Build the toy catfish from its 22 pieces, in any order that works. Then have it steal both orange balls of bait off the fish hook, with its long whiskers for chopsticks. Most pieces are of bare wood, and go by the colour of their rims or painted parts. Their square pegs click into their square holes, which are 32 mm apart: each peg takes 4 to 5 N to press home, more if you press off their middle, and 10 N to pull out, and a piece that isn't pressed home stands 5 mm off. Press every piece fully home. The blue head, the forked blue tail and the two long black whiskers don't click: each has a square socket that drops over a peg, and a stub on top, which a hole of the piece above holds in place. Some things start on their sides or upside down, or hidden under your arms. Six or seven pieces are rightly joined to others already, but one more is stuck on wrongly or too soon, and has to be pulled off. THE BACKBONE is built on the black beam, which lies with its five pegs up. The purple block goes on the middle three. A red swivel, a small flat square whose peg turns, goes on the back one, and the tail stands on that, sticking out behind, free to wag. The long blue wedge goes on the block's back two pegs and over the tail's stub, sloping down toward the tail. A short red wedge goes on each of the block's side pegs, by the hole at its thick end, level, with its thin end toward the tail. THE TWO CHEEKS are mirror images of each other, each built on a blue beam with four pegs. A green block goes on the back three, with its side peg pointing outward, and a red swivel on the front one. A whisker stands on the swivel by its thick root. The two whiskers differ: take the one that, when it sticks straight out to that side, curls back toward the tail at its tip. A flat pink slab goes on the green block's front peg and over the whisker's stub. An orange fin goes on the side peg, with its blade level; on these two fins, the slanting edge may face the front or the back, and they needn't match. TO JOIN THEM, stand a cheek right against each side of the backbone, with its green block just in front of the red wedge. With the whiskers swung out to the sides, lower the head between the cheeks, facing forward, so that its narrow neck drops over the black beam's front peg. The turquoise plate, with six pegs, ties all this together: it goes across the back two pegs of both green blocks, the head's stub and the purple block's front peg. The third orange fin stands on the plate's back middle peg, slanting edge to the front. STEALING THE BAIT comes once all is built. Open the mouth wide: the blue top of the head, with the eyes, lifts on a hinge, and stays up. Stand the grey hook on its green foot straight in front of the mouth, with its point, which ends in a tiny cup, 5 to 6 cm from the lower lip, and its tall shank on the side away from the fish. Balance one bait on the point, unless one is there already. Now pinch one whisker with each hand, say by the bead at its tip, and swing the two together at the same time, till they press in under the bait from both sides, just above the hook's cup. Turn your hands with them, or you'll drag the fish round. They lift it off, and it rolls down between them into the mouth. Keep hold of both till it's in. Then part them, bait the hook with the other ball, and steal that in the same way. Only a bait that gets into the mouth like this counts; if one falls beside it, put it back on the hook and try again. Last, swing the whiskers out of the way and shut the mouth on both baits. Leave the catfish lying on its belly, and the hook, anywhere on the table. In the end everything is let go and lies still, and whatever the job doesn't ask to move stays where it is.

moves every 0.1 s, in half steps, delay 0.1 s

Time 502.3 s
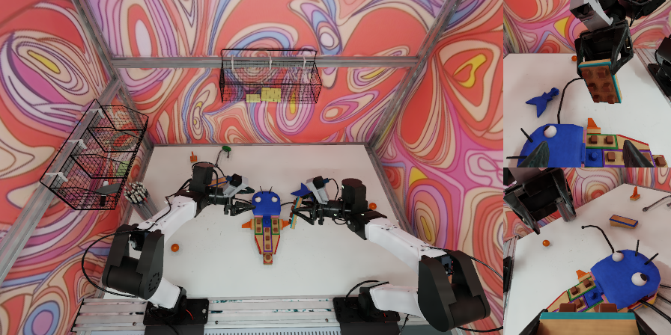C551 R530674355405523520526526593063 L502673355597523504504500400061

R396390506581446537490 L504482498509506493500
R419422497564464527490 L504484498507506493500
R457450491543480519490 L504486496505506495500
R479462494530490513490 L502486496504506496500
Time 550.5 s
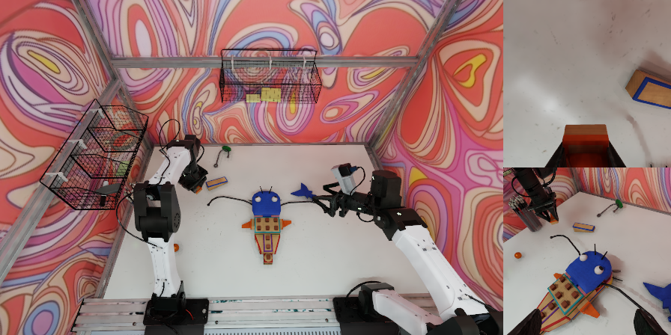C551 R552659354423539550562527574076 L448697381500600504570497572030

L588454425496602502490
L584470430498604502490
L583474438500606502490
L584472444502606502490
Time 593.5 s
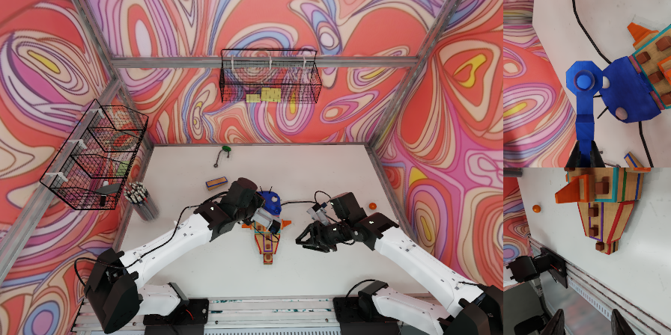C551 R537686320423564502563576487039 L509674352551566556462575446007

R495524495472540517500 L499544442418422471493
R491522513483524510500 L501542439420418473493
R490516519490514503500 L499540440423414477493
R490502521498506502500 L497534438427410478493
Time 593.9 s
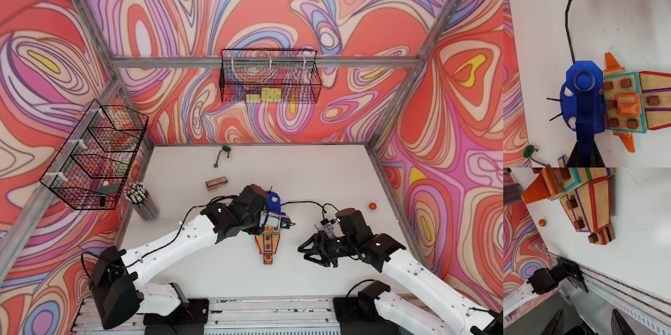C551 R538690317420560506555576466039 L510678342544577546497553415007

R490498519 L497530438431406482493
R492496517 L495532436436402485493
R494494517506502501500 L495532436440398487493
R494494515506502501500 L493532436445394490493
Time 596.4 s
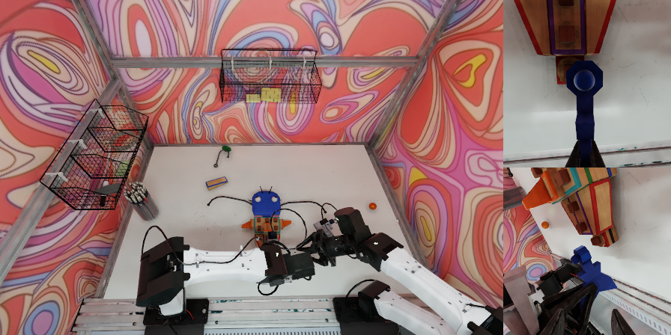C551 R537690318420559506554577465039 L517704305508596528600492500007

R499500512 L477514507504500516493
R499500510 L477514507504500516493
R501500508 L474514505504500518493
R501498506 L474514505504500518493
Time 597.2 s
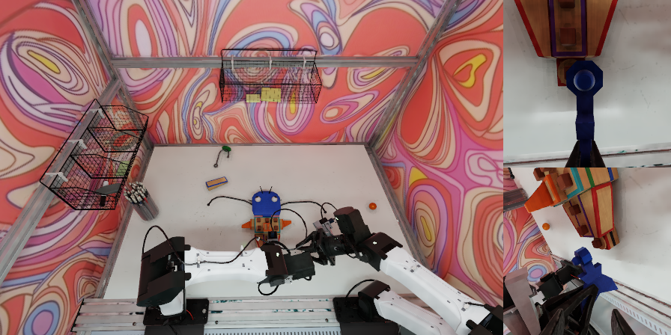C551 R537690319420559507554577465039 L517704306507595529600493500007

R500498504 L476512503502500514493
R500498504 L478510503502500514493
R500498504 L478510503502500514493
R500498504 L478510503502500514493
R500498504 L478510503502500514493
R500498502 L478510503502500514493
R500498502 L478510503502500514493
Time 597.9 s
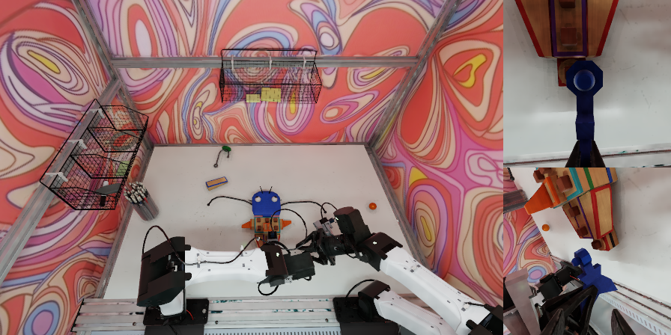C551 R537690319420560507554577465039 L517704306506595529600494500007

R500498502 L480508502501500512493
R498496502 L486506502501500510493
R498496502 L492502503
L496500502
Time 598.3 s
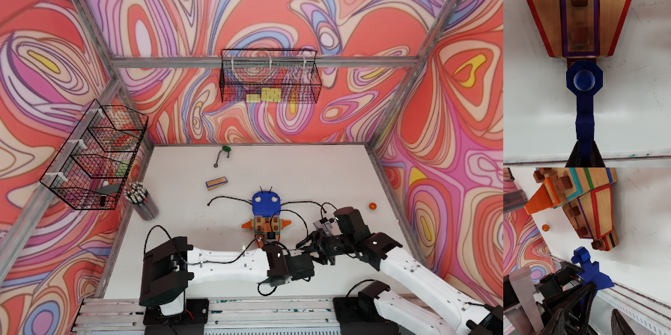C551 R537691319420560508554577465039 L514705306501596530600498500007

hold
hold
hold
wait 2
L502496502
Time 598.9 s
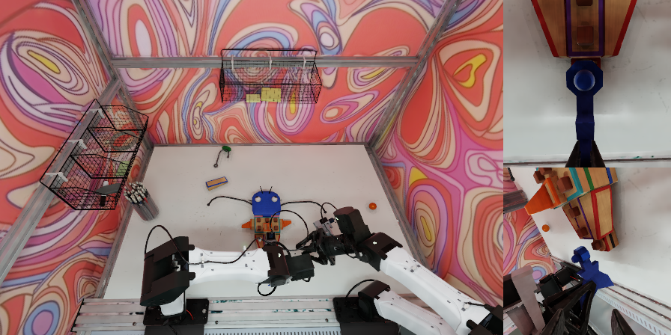C551 R537690319420560508554577466039 L514706306500595530600500500007

L504496502
L504496502
L504496502
L504496502
L504502502
L504510502498500498493
L504510502
L504514502496500500493
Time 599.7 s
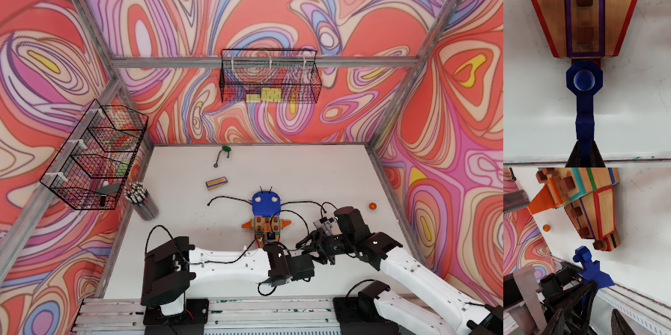C551 R537690320420559508554577466039 L514706306500595530600500500007

L504518502
L506516501
L506510499
L506506497
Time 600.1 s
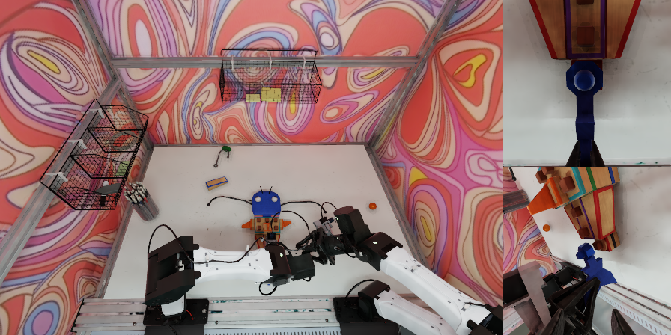C551 R537690320420560508554577466039 L514708306498596530600502500007

L504506498
L504506498
L504506498
L504506498
L504506498
L502506498
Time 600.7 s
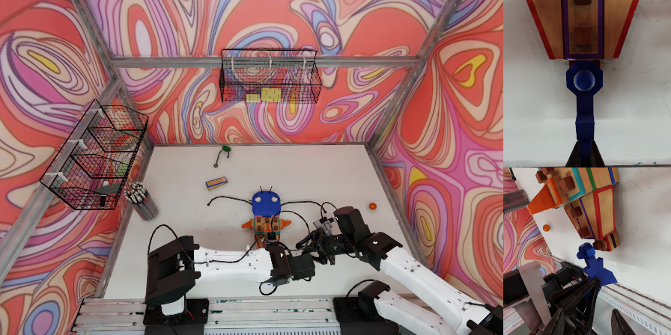C551 R537690320420560508554577466039 L515708306499596530600501500007

L500506496
L498506496
L496506496
L496506496
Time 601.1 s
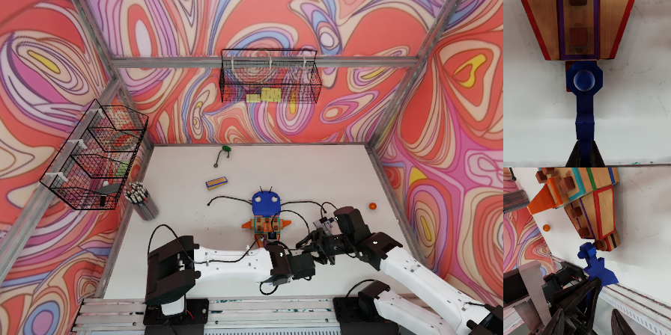C551 R537690320420560508554577466039 L515708306500596529600500500007

L496506496
L496506496
L494506497
L494506497
L494506497
L494506497
L494506497
L496506496
L498502496
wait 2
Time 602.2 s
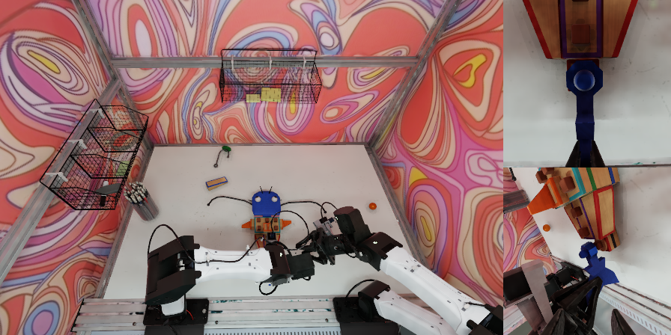C551 R537690320420560508554577466039 L515708306500596528600500500007

L498508498498500504493
L496516498499500506493
L494520499499500508493
L494520499499500508493
L496516500499500506493
L496514500
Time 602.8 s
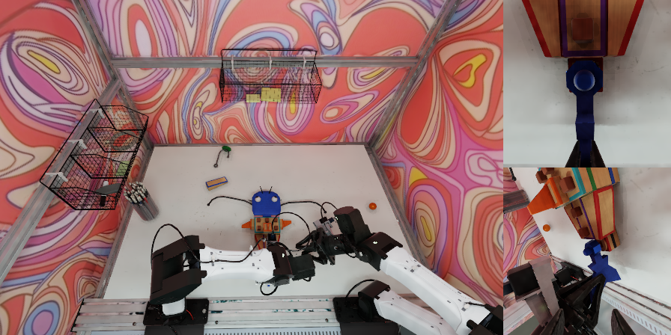C551 R537690320420560508554577466039 L514711306497596528600503500007

L496514500
L496514500
L496514500
L498514500498500502493
L500514500498500498493
L504514500497500494493
L500518496494500497493
L495524491492500499493
L492528487488498501493
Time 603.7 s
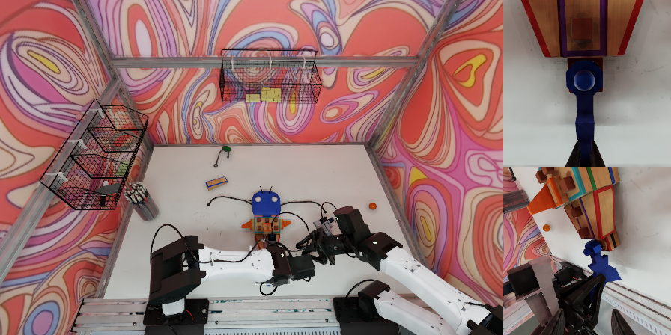C551 R537690320420560508554577466039 L514711306498596528600502500007

L488532483486498504493
L486536480485498506493
L485534478483500506493
L485524478485500506493
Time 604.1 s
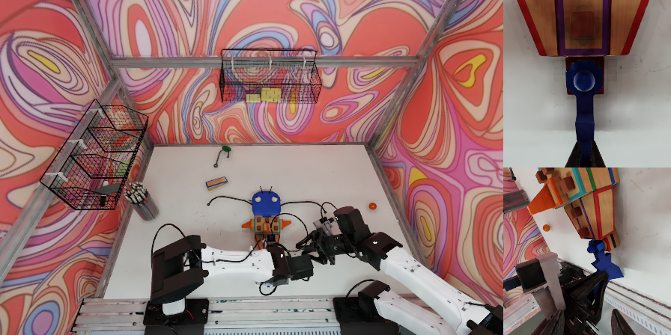C551 R537690320420560508554577466039 L514713306498596526600502500007

L485524478485500506493
L490520483489500505493
L492514487490500503493
L495510493494500501493
L500504496496500500493
L502500500498500498493
L504496504502500496493
L504496502
L504496502
L504498502
L504498502
L504498502
L504498502
L504498502
L504498502
L504498502
L504498502
L504498502
L504498502
L504498502
L504498502500500496517
L504498502500500496517
L504496502500500498513
L504492500
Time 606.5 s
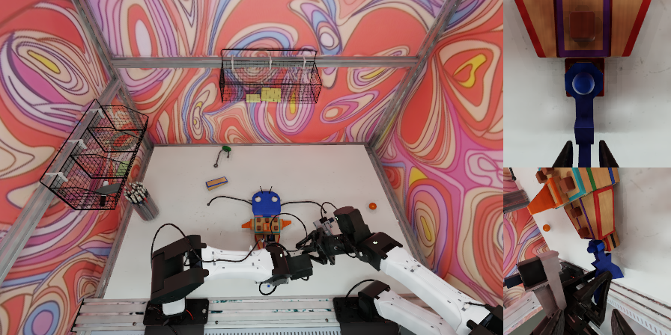C551 R537690320420560508554577466039 L514713306499596526600501500023

L504492498
L504490498
L509458493501500494500
L513426488501500490500
L502388500501502492500
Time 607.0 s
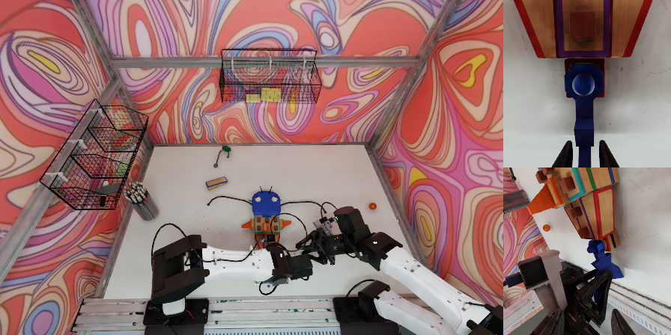C551 R537690320420560508554577466039 L514713306498597526600502500023

L491358511501506494500
L459348543498512502500
L428354573493518513500
L399396602489526523506
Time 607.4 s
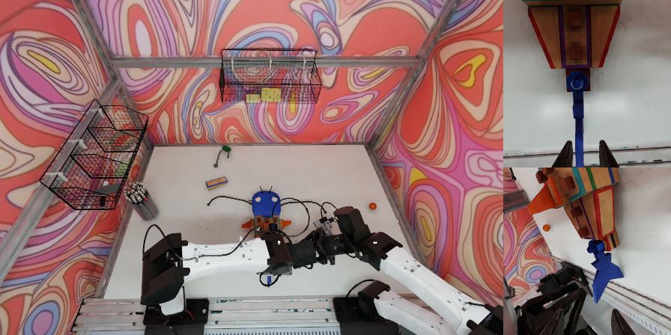C551 R537690320420560508554577466039 L513694314502597526600499499023

L388432614485536528506
L384464614481544526508
L393478617478550523505
L404484622478556515507
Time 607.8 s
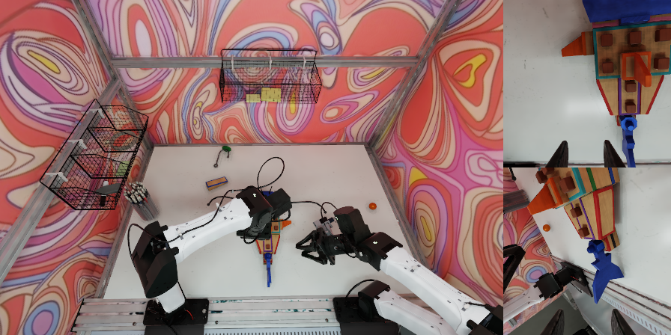C551 R537690320420560508554577466039 L494687336492598518599510490032

L412486625479560511505
L414482625480564504508
L418480626482568500506
L418480624484572498508
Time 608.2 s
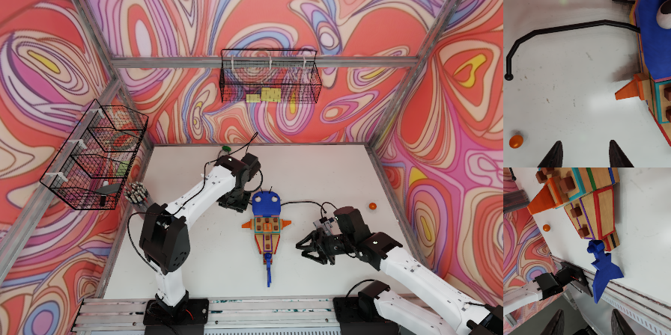C551 R537690320420560508554577466039 L478688360490599508594512468041

L418482624485576496505
L419488620487580493507
L419496618487584491500
L427532603487582491500
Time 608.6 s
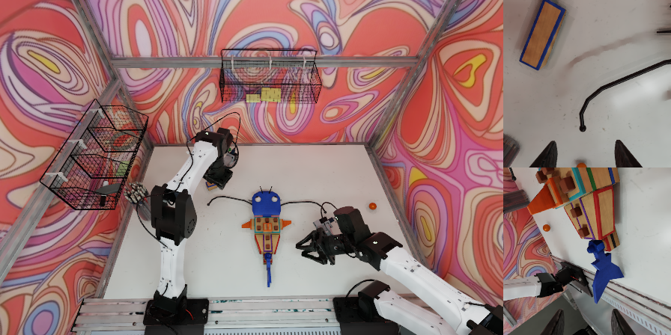C551 R537690320420560508554577466039 L461689385494600506580508441050

L436568588487580491500
L458588555485568494500
L477590541491556493500
L499554522499538492500
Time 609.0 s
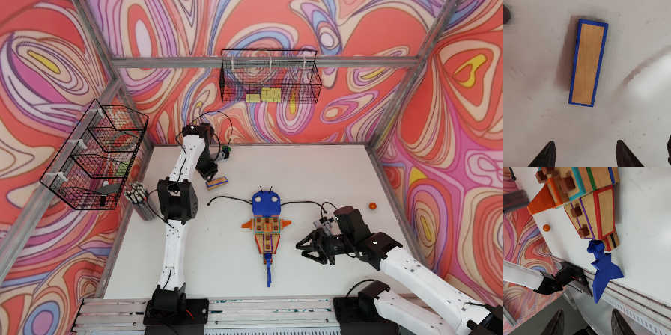C551 R537690320420560508554577466039 L449705398497600498558500419050

L512520517509524491500
L516508514511514493500
L516500512509508493500
L516472518513504492500
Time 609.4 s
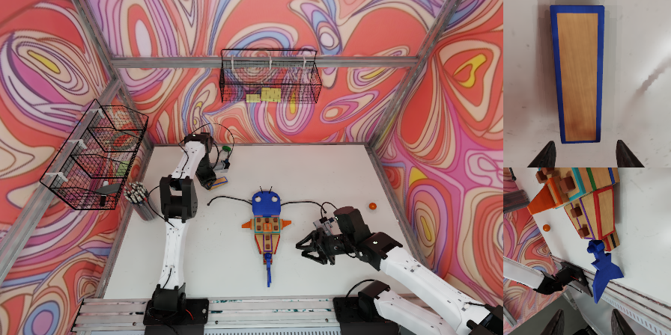C551 R537690320420560508554577466039 L448716397498600494550496413050

L516458518515502492500
L516458512511500493500
L513458511511500495500
L513458509509500495500
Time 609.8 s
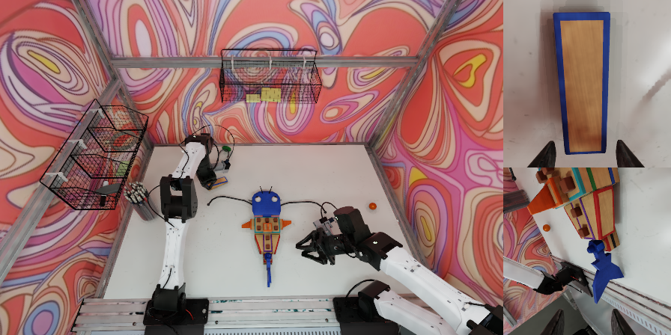C551 R537690320420560508554577466039 L448716398498600495550497413050

L513458509509500495500
L513458507509500495500
L513458507509500495500
L513458507509500495500
L513458507509500495500
L513458507509500495500
L513460507509500495500
L511464507507500495500
L509476505506500497500
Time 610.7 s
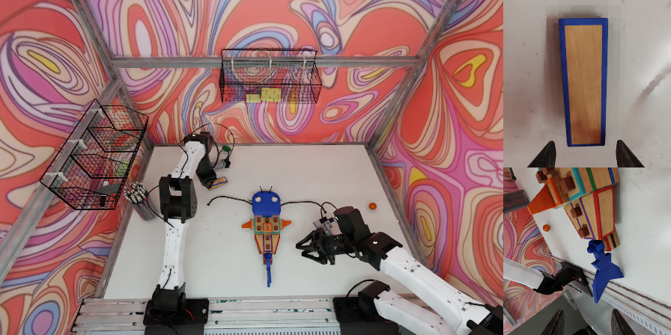C551 R537690320420560508554577466039 L449712399500600499550499413050

L508488501
L506494497
L506494497
L506494497
L506494497
L506494497
L504494498
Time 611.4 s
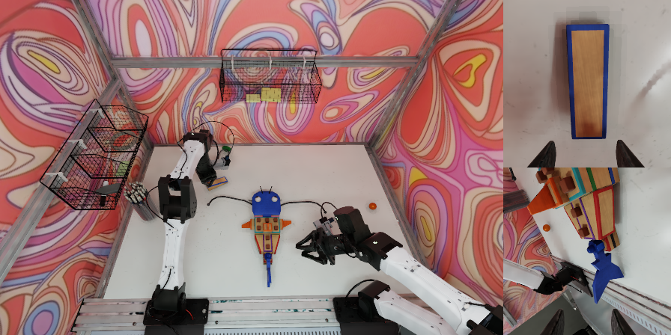C551 R537690320420560508554577466039 L449711400500600500550500413050

L504496498
L504498498
L504498498
L504498498
L504498498
L504498498
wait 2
L502502500502500498500
L502506502506500497500
L502520504
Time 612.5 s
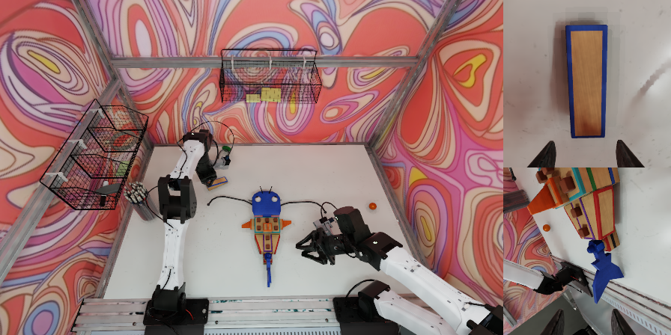C551 R537690320420560508554577466039 L449711399501600500550499413050

L503530510506500499500
L504530516506500499500
L502532514
L501530512
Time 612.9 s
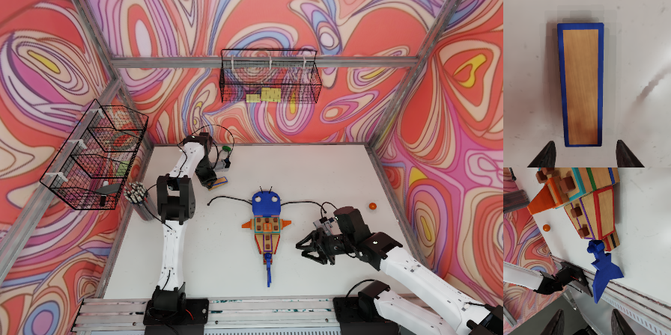C551 R537690320420560508554577466039 L450714399501600501550500413050

L501528508
L501526508
L501524506500500500500
L500526504498500500500
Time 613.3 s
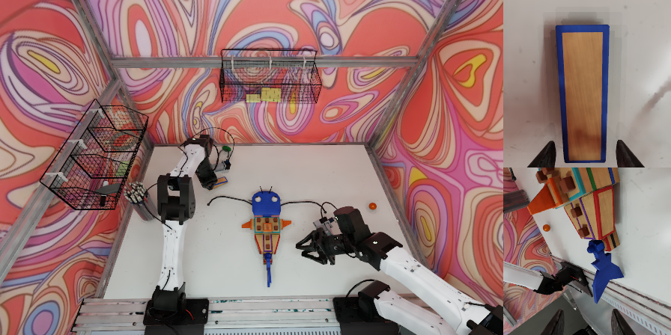C551 R537690320420560508554577466039 L450717399501600501550500413050

L500526502
L500524504
L500526502
L500524500
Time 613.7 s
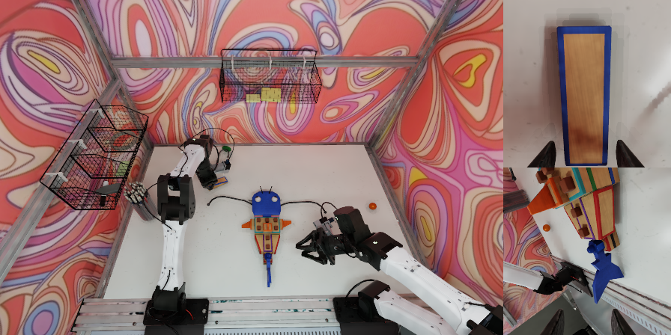C551 R537690320420560508554577466039 L450717399502600502550501413050

L500524500
L500526500
L500524500
L500524500
L500524500
L500524500
L500524500
L500524500
L500524500
L500524498
L500522496
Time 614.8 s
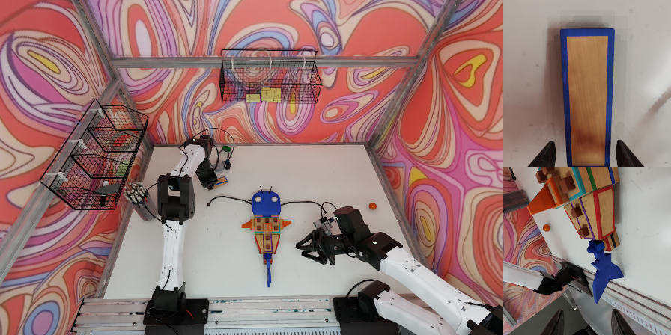C551 R537690320420560508554577466039 L450718400502600503550501413050

L500520496
L500520496494500501500
L500520496494500501500
L500520496494500501500
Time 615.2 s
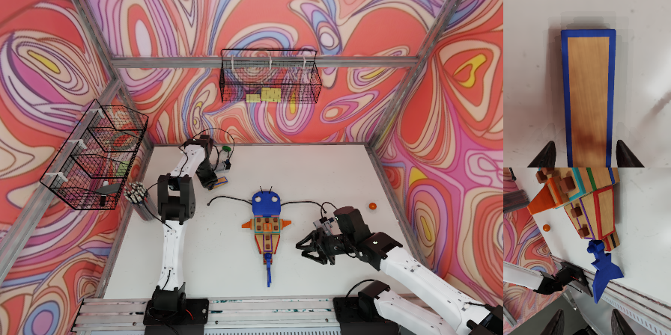C551 R537690320420560508554577466039 L450719400502600502550501413050

L500516496
L500512496
L500510498
L500506498
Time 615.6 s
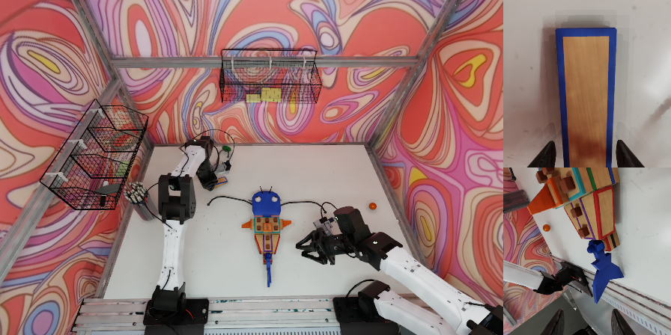C551 R537690320420560508554577466039 L450720400501600501550500413050

L500506498
L500506498
L500506498
L500506498
L500506498
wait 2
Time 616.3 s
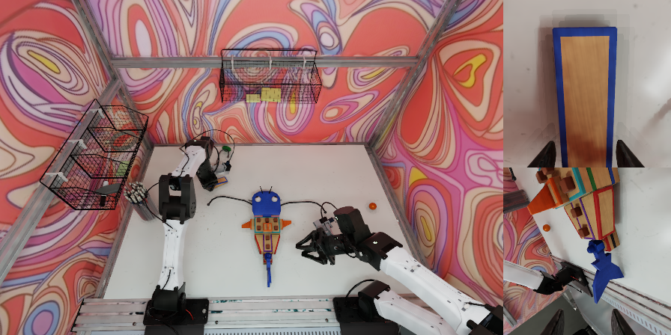C551 R537690320420560508554577466039 L450720399501600500550499413050

hold
hold
L500500500500500500460
L500500500500500500460
L500500500500500500468
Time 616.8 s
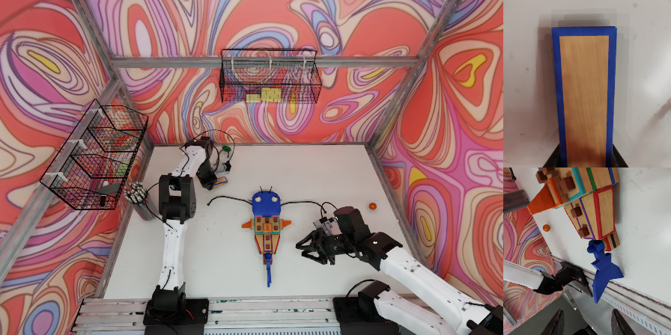C551 R537690320420560508554577466039 L450720399501600500550499413030

L500500500500500500470
L500500500500500500470
L500500500500500500470
L500474502
L500448504502500500490
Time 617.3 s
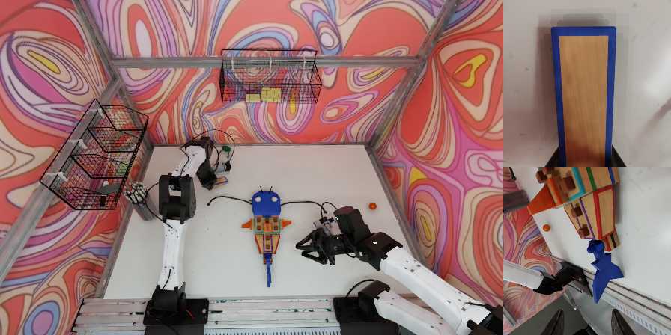C551 R537690320420560508554577466039 L450720399501600500550499413030

L470432483504516502490
L438428453504530502490
L398448417502552504490
L361448416510566503490
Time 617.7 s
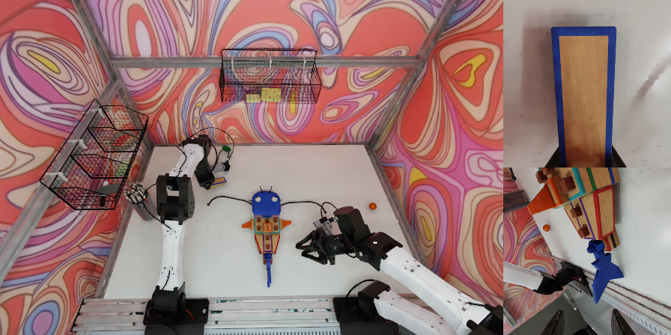C551 R537690320420560508554577466039 L444715392501600495540495409030

L361458432516568502490
L377472448519568504490
L420494469517556504490
L450506482515546504490
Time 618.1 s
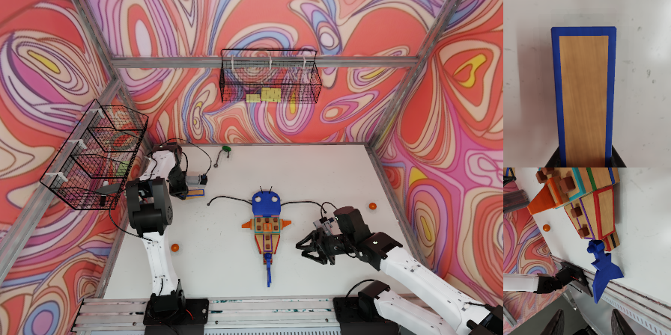C551 R537690320420560508554577466039 L422713379502600497513496401030

L475520497510532503490
L486530502508520503490
L491528505508512503490
L492530501504506502490
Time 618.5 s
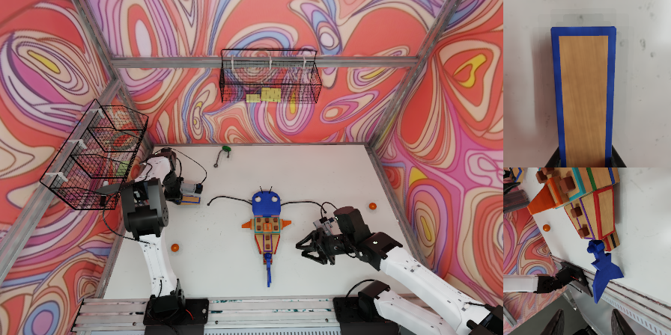C551 R537690320420560508554577466039 L421718379502600498503498400030

L492520501
L492514499
L493512495
L493510493
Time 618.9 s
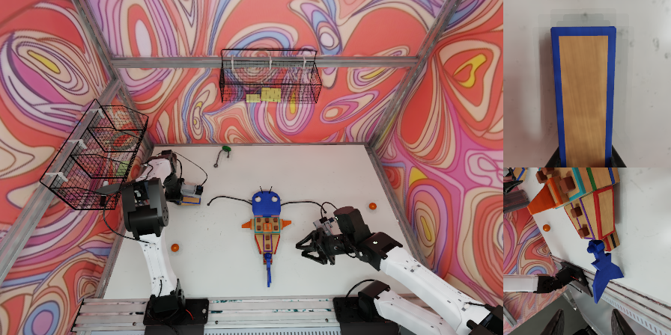C551 R537690320420560508554577466039 L421719380501600500502500400030

L493510491
L495508491
L495510491
L495508491
L495510489
L495508491
L495508491
L493508491
L495508491
L495510491
L495512491
L497512490
L497512490
L497510488
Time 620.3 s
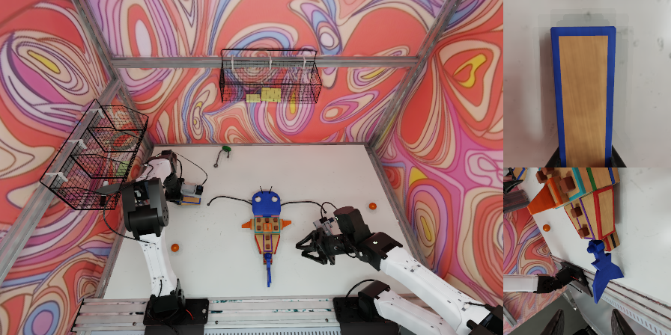C551 R537690320420560508554577466039 L421720380501600500502500400030

L497510488
L497510488
L495510491
L497510490
L495506493
L495504495
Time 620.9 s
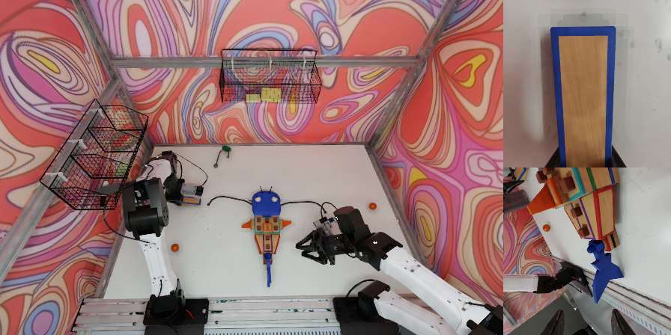C551 R537690320420560508554577466039 L421720380501600500502500400030

L495504495
L495504495
L495504495
L495504495
L495502495
L496502496
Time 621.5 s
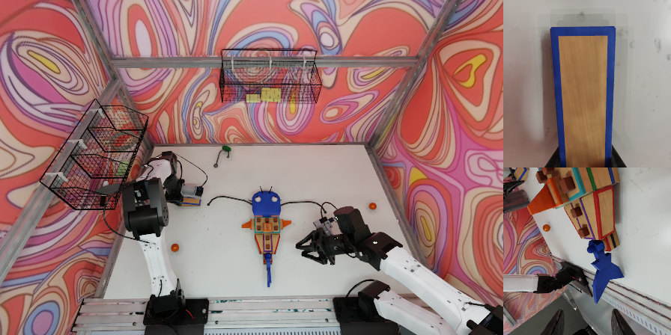C551 R537690320420560508554577466039 L421720380502600500501500400030

L496502496
L496502496
L496502496
L496502496
L496502496
L496502496
L496502496
L498502496
L498502496500500500516
L498502496498500500516
L498502496498500500515
L500496504
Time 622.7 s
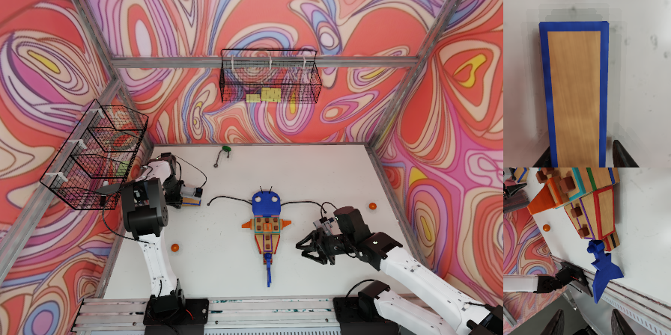C551 R537690320420560508554577466039 L420721378502600499502499400045

L505494505
L505494505
L505460509504500502500
L504424516508500501500
L506410515508480503500
L508402515507458507500
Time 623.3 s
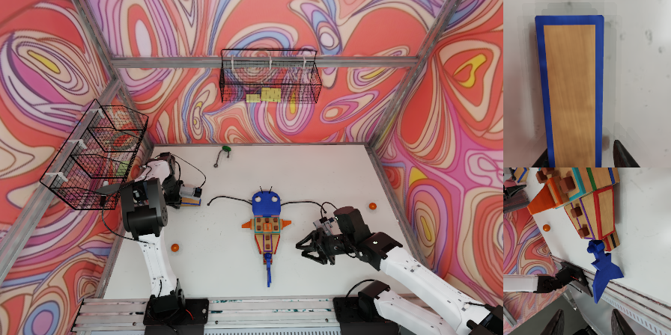C551 R537690320420560508554577466039 L420719379502600499503499400045

L513420509505432509500
L519440504501414512500
L524456501504404514500
L525460505504400516500
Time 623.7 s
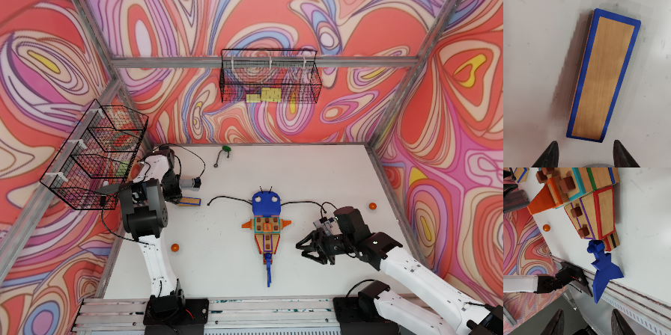C551 R537690320420560508554577466039 L420713378496600497537499407045

L523464507508396519500
L519464510511394521500
L517470510514392520500
L517474510516392520500
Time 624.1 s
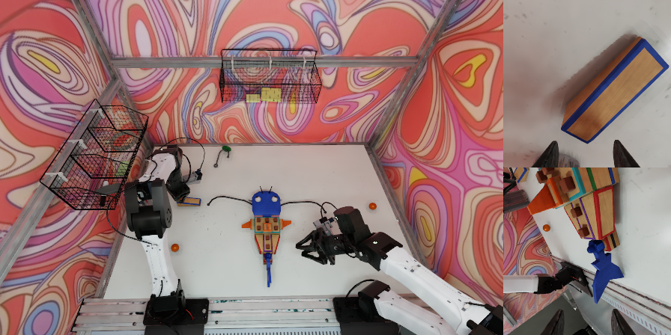C551 R537690320420560508554577466039 L423711378489599495576505435045

L517474510519392522500
L518474512521394524500
L518472514525394523500
L516476512527394525500
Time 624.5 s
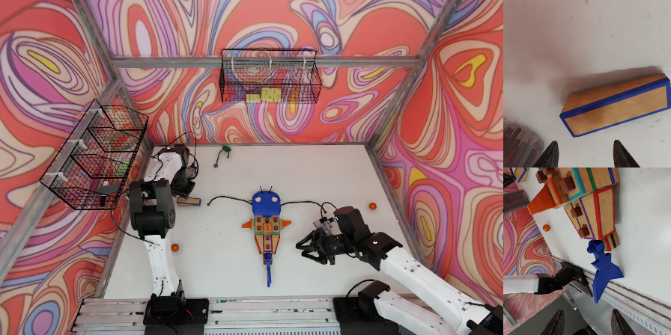C551 R537690320420560508554577466039 L426710378481598495596518479045

L516476512529396525500
L514476513531396525500
L514476513535396526505
L514476513537398526505
